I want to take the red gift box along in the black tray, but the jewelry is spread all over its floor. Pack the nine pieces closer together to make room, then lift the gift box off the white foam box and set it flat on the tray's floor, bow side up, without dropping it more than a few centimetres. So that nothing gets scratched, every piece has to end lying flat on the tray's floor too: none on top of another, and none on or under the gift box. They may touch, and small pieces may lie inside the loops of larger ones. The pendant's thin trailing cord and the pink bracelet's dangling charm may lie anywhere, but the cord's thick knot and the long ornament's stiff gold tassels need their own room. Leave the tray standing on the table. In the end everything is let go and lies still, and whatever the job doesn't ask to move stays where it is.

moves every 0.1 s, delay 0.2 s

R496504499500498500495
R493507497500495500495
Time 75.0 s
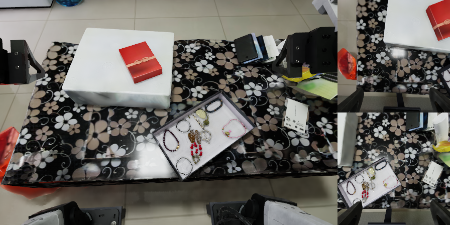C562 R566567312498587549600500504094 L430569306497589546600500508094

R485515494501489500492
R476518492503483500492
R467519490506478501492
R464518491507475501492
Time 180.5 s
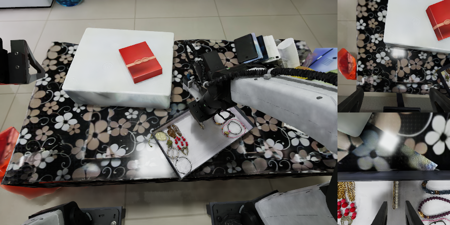C562 R528634317489597519585499553024 L430569306497589546600500508094

R500507499
R500507499
R500505499
R501504497
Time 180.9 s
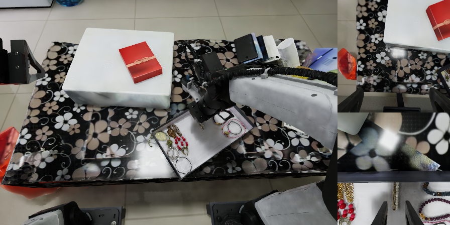C562 R528635317489598518585500553024 L430569306497589546600500508094

R501504496
R501504495
R502504495
R502504494
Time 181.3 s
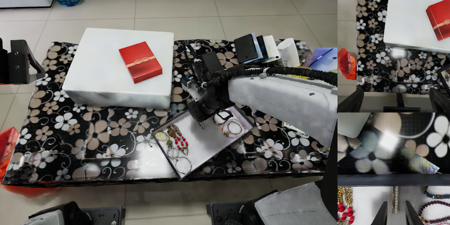C562 R527635318489597519585499553024 L430569306497589546600500508094

R502504494497499500500
R502504494497499500500
R502504494
R502504494497499500500
R502504494497499500500
R502504495
R502503496
R501502496
R501501496
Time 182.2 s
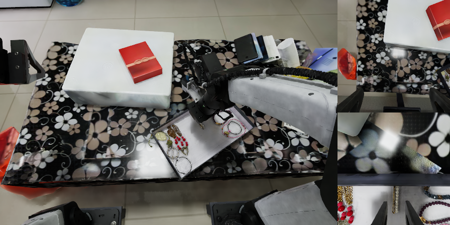C562 R527636318488598519584500554024 L430569306497589546600500508094

R501501496
R501501497
R501501497
R501501497
R501501497
R501501497
R501501497
R501501497
R501500497
R501500497
R502505499499503501500
R503510500500504501500
R503510499500505501500
R500510502501504501500
R498507507503503502500
R497507508503503502500
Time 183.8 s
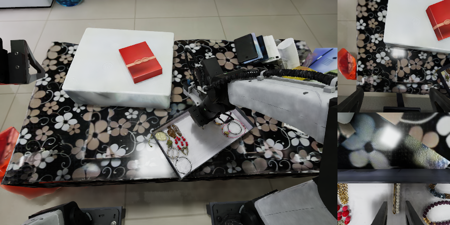C562 R529639315489598515585502553024 L430569306497589546600500508094

R498506507503503502500
R498506507503502501500
R498506507503502501500
R498504507503502501500
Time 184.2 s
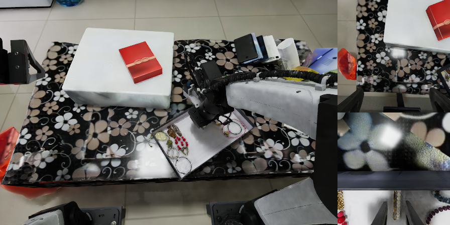C562 R529642315489598515585502552024 L430569306497589546600500508094

R498502507503502501500
R498501506503501501500
R498501506503500500500
R498501506
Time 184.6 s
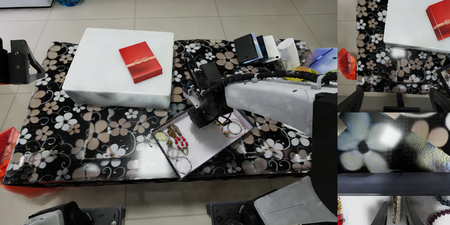C562 R529643315489598515585502552024 L430569306497589546600500508094

R498501506
R498501506
R498502506
R498501506
R498501506
R498501506
R499501506
R499501506503500500495
R499501506503500500495
R498501506502500500492
R498501505502500501492
R498501504501500501492
R497501503501500501493
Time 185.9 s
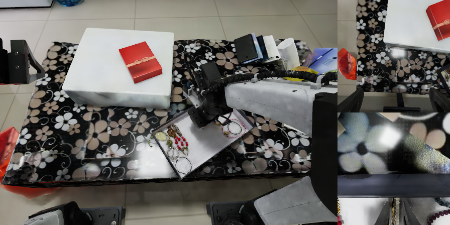C562 R529643316489598516585501552017 L430569306497589546600500508094

R498501502501500501495
R498501501501500500495
R499501501500500500495
hold
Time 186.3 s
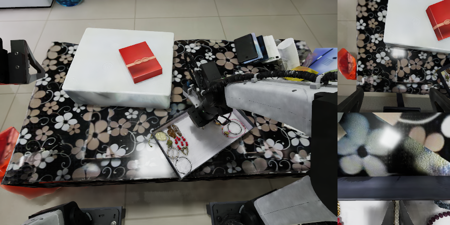C562 R528643317488598517585501552006 L430569306497589546600500508094

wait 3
R500488500500500500506
R500473501
R498460496500501500500
R496447493501503500500
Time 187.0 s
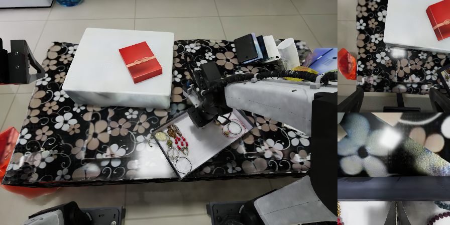C562 R528643317488598517585501552003 L430569306497589546600500508094

R493448480503508500500
R491455467502513500500
R494469470501511500500
R499484463499515498500
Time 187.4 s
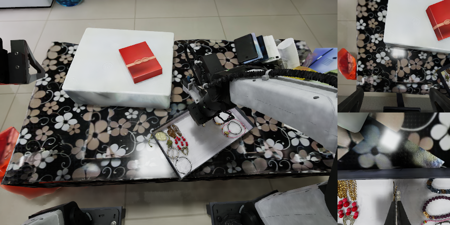C562 R526633315487598518586502550003 L430569306497589546600500508094

R502493458498518497500
R500493453499519497500
R498489456501520498500
R500489464502520498500
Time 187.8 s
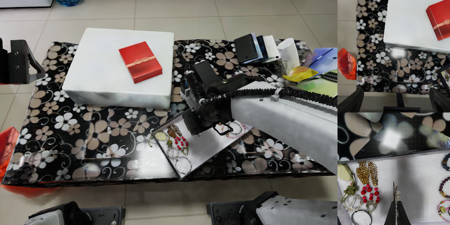C562 R522630304488598518591503542003 L430569306497589546600500508094

R503491470501519497500
R506498478501516497500
R508503485502513497500
R509505489502510497500
